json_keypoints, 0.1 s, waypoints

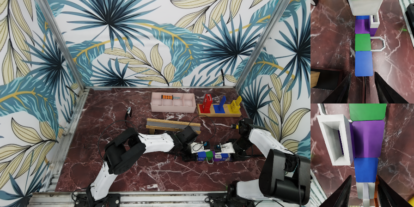R 203 -351 45, -1 7 -100, 100 -1 -1, 52. L 208 -167 38, -1 -62 -78, -100 2 0, 51. Camera -116 55 865, 63 -1 -77, -1 -100 1
{"right": {"points": [204.2, -358.5, 165.0, 167.0, -350.2, 45.6, 239.2, -351.0, 44.9]}, "left": {"points": [209.3, -92.7, 132.3, 172.8, -166.4, 38.0, 243.5, -167.9, 38.3]}}

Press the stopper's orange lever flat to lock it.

{"right": {"points": [206.3, -359.0, 167.1, 172.4, -352.6, 46.7, 243.9, -353.4, 47.8]}, "left": {"points": [208.0, -91.6, 131.4, 171.0, -164.3, 36.4, 242.6, -165.6, 36.5]}}
